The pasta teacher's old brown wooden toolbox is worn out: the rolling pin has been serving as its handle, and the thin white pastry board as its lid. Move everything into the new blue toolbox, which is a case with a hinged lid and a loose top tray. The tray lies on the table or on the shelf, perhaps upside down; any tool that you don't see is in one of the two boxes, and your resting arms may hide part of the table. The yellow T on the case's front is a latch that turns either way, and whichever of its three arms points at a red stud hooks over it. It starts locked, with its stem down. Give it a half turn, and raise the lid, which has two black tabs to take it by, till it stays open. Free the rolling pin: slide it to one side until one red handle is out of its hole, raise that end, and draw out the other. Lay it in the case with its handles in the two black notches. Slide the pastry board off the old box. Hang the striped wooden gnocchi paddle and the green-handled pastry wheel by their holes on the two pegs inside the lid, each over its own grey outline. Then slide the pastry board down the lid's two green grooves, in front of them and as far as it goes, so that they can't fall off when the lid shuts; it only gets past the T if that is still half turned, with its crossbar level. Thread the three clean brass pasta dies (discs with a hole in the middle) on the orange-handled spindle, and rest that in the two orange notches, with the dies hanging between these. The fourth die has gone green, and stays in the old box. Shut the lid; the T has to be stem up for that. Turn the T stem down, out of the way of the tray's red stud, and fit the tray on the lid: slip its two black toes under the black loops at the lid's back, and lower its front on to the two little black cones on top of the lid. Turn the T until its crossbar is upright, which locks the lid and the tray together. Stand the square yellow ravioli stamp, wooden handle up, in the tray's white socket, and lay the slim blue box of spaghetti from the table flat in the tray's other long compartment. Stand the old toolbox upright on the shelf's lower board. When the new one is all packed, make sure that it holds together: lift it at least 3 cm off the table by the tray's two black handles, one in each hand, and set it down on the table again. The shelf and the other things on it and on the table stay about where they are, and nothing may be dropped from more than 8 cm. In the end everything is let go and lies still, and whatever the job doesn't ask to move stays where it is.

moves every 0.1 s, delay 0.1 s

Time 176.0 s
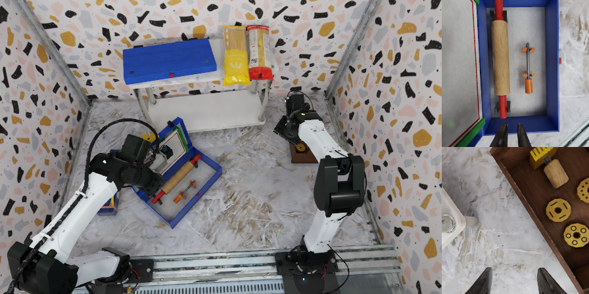C557 R566709401503590543581523445047 L452696341528592528577496437011

R532503498488515497500 L507523496501496505500
R538505496487517497500 L507525494500496505500
R540506493484518497500 L508526496500496505500
R533504496487515498500 L508523496500497504500
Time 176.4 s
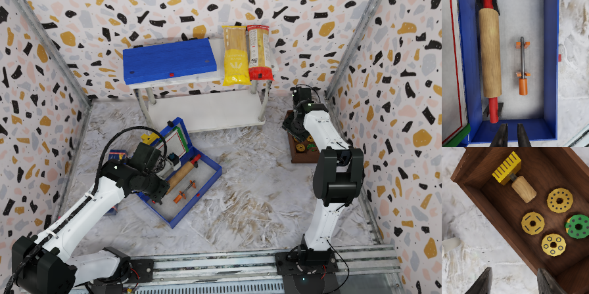C557 R577711404511594532570515430047 L456703338525593526577497436011

R537504496486516497500 L506524497500497504500
R535505492486515497500 L504521500501496504500
R532503496487514497500 L503519500501497504500
R530506494488512497500 L502518500501497504500
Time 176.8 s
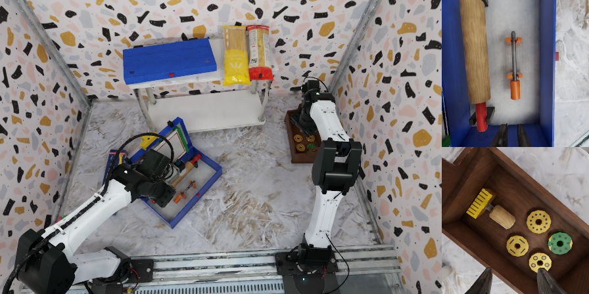C557 R586711408516596523561509421047 L458708336523594524577497436011

R524506493489510498500 L500516501501497503500
R520506494491509498500 L500515501501498503500
R517505493492507498500 L499514501501498503500
R514504492493506498500 L499512501501498503500
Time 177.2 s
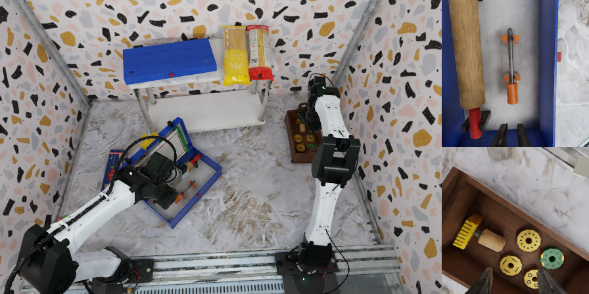C557 R594714411518597516552504415047 L459712336522595523577497436011

R510505492494504498500 L499512501501498503500
R508507492495503498500 L499512501501498503500
R506509493495502498500 L498513500501498503500
R505510493496502498500 L498513500501498504500
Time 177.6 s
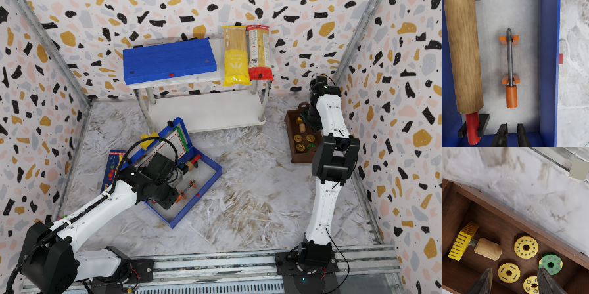C557 R595714411519597515551503414047 L460713336523595523577497436011

R505513493495502498500 L498513500501498504500
R505511493496502498500 L498511501501498503500
R505508494496502498500 L497509501501498503500
R505506493496502498500 L496507500501498503500
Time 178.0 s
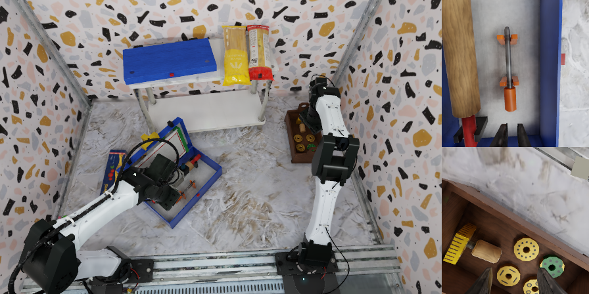C557 R595716411519597514551503414047 L460715336522595523577497436011

R505505493496502498500 L496507500501497503500
R505505493496502498500 L496507500501497503500
R505505493496502498500 L496507500501498503500
R504505493496501498500 L497505500501498503500
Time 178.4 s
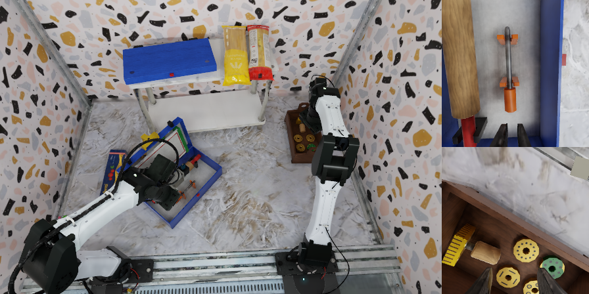C557 R596717411519597514550502413047 L460716336522595523577497437011

R503503494497501499500 L498503501
R502501495
R501500497
R500500498
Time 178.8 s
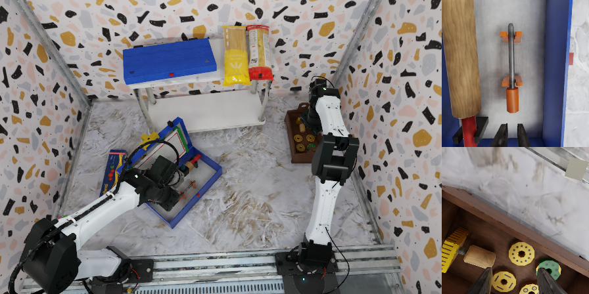C557 R597718410521597512549500413047 L459717336520595524578499438011

hold
hold
hold
hold
R501504503502499499500 L502504502500500499522
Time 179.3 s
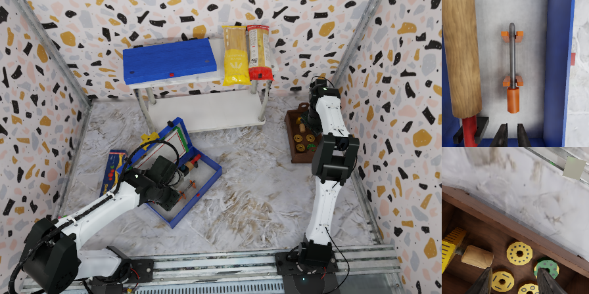C557 R597718410521597511549499413047 L459717336519595524578500438011

R502509506504498497500 L505509505501500499522
R502513503503498497500 L505512505501500499512
R502508504505498497500 L505512505
R502497508506498497500 L504507505
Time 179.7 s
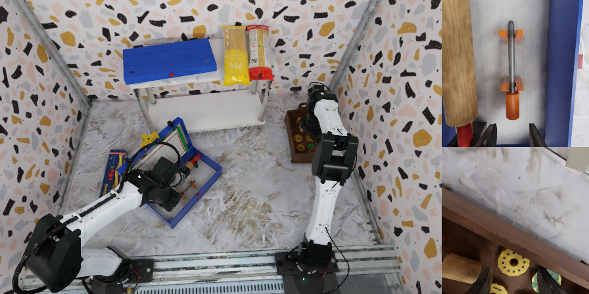C557 R597726407522597507549495413047 L460721336519595523578500438033

R501492508507498497500 L504506505
R501488509507498498500 L504506505
R500488506506498498500 L503505503
R500490506505498498500 L503506503
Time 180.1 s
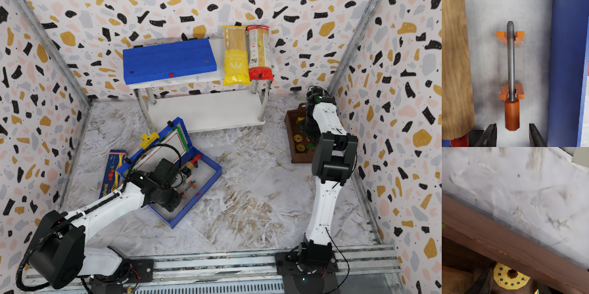C557 R597728407522597508549496413047 L460723337520595524578500438033

R500493505504498498500 L503506503
R500494506504498498500 L502505503500500500500
R499496505503498499500 L502505502
R499499504503498499500 L502505502
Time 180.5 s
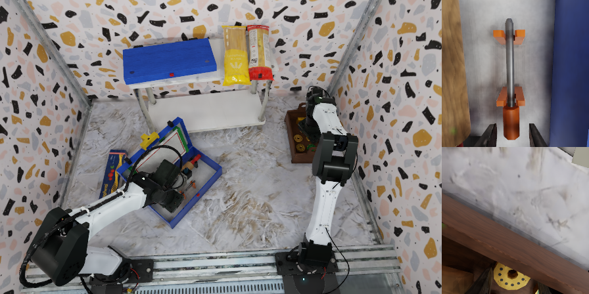C557 R597728407523597509549497413047 L461725337519595524578499438033

R499500504503498499500 L502504502
R499500504503498499500 L501503501
R499500504502497499500
R499500504502498499500
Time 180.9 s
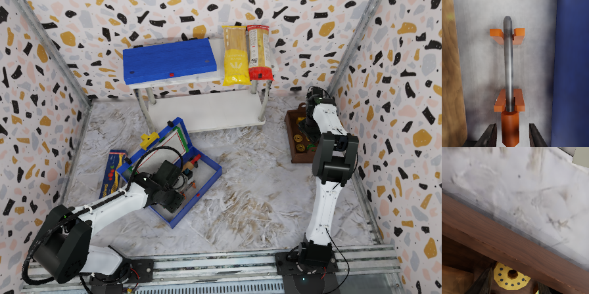C557 R597728407523597510549498413047 L461726337519595523578499438033

R499500504502498499500
R499500504502498499500
R499500504502498499500
R499500504502498499500
R499500504502498499500
R499500505502497499460 L500500500499500500467
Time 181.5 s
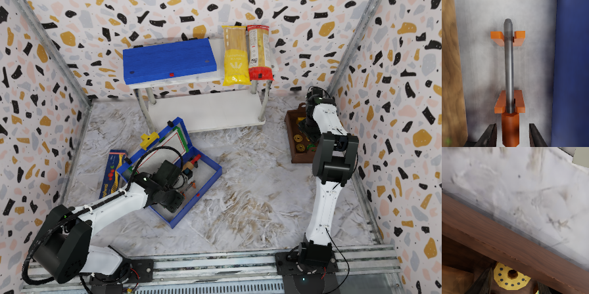C557 R597728407523597510549498413047 L461726338520595524578499438033

R498499506502497499460 L499499500499501500467
R498499504501497499465 L499500499499501500486
R498499502500498499465 L498500498498500501486
R499499502500498499465 L496495497498500502486
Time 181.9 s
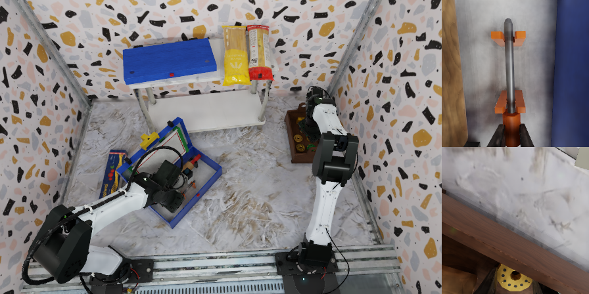C557 R597728408523597511549498413036 L461726338520595524578500438015

R500499502 L495490495497500502490
R500499502 L497480496497502501490
R500499502 L501470498498504500490
R500499502 L513465509501508496490
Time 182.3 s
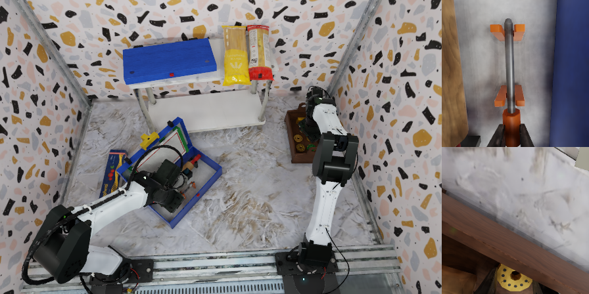C557 R598728408523597511550498413036 L460725337518596521578499438015

R499500502 L525465518503512492490
R499499502 L529470520504514490490
R499500502 L533478522503514490490
R499500501 L535481522503514489490
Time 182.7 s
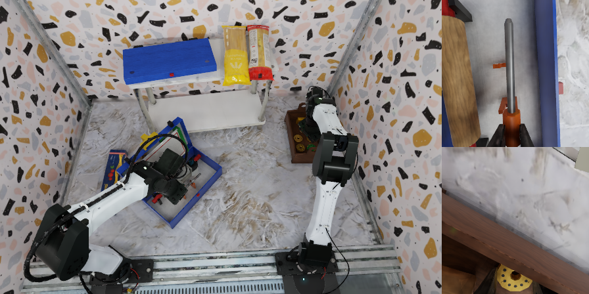C557 R598728408524597511550498414036 L467716343526594522571497430015

L540480527505514488490
L531482522505511489490
R499496499 L534481523507511488490
R499492498 L537482524507512487490
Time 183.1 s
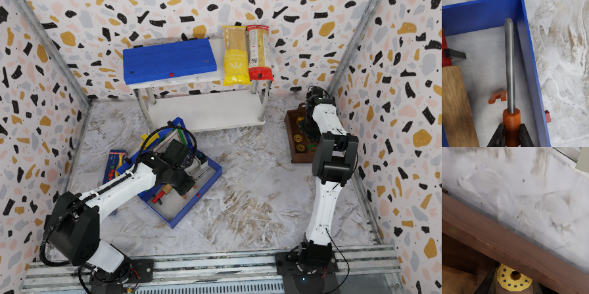C557 R598728408524596512550498414036 L475714349534592521564494423015

R499488498499500501490 L542481528508513486490
R499484497 L547481530510514484490
R499480497 L549480529511514483490
R499482495 L549480527511514483490
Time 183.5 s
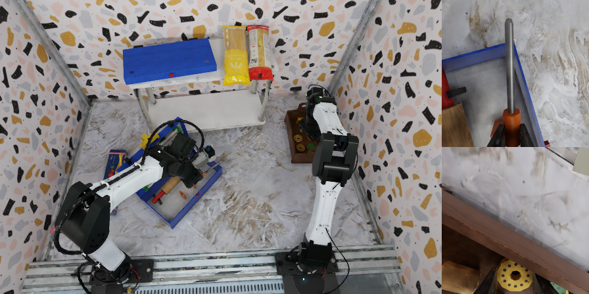C557 R598726409524596512550498414036 L484713356543588522557492418015

R498476495 L551480527512515482490
R498468497 L552480527513515481490
R498465499 L548480524513514482490
R491465495502500504490 L550480524514514481490
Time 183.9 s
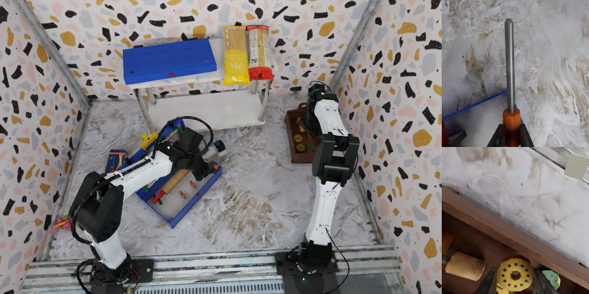C557 R598721409524596511550498414036 L495713363555580522547492412015

R484467490502501507490 L552479525515515480490
R482470488503501508490 L548478523514513481490
R474461486506501512490 L545479521514513482490
R467453483509501515490 L542478519514512482490
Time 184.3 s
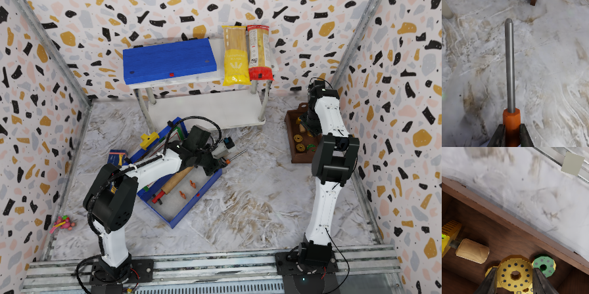C557 R594716407520597511551499414036 L507714370568570523537495407015

R462451478510501517490 L544478520514513482490
R468460482509501515490 L535479515512511485490
R468464481507501516490 L535480515513511485490
R467467480506502518490 L535481514513511484490
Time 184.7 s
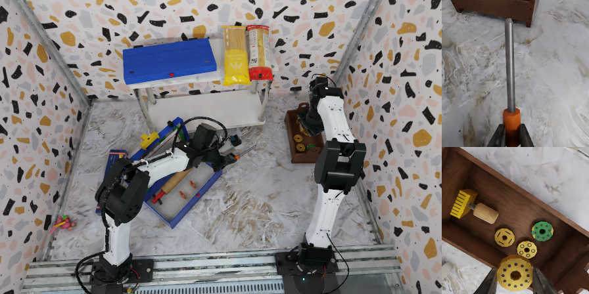C557 R586706402508598517552510415036 L516714375576561523530498405015

R462464475506501520490 L540482516514512482490
R468466479506501517490 L532482513512510485490
R466463479507501518490 L533483512513511485490
R465464478506501519490 L535482513514511483490
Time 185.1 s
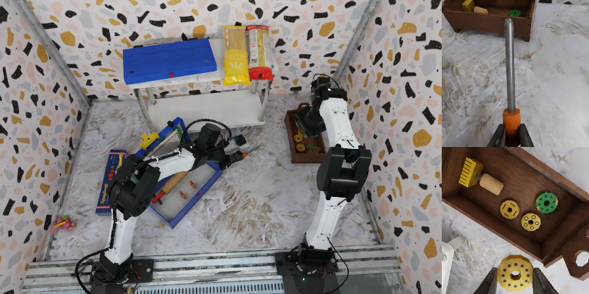C557 R579699396495598519550519415036 L523716379583552521524502403015

R464466476505501520490 L537483515515511483490
R460465474505501521490 L538489514515512483490
R459467474505501522490 L537491513514512483490
R464472476504501519490 L532487511514511484490
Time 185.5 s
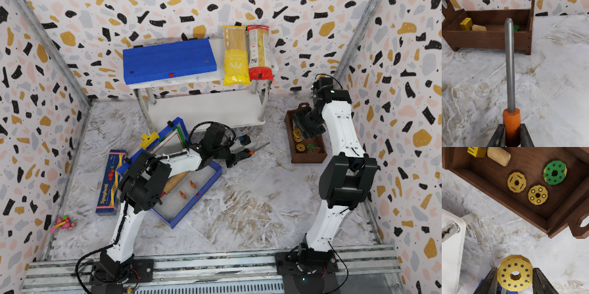C557 R572694391482596521547527416036 L531719383588543519518507402015

R467477481504501517490 L528486509513510486490
R470482485504501516490 L524485507512509487490
R475486489504501513490 L520482506511507489490
R479489494504501510490 L514483502509506491490
